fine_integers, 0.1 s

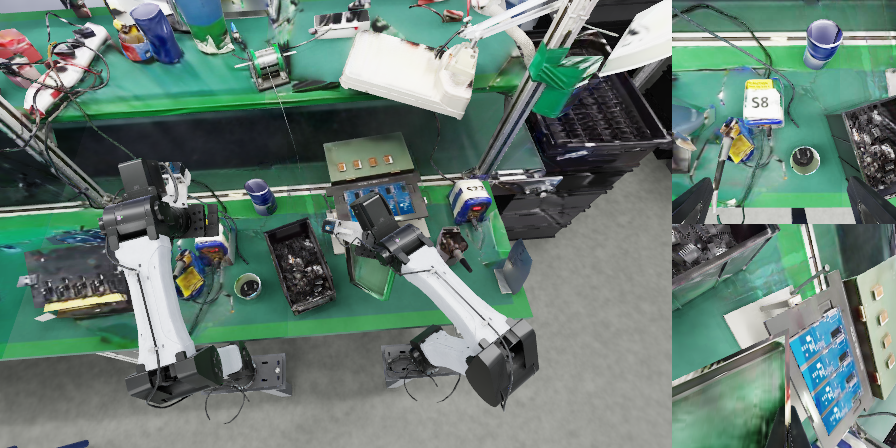R 288 -96 195, 57 15 -80, 80 -29 52, 3. L 281 278 307, 46 1 -89, 0 -100 -1, 95. Camera -108 -20 980, 47 -1 -88, -7 -100 -2
28788,-9588,19513,21908,16988,8417,285,28096,27825,30713,-30409,99,-7438,9460

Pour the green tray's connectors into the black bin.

27588,-12283,17119,25667,14709,11493,0,28090,27825,30713,-30410,98,-7437,9460
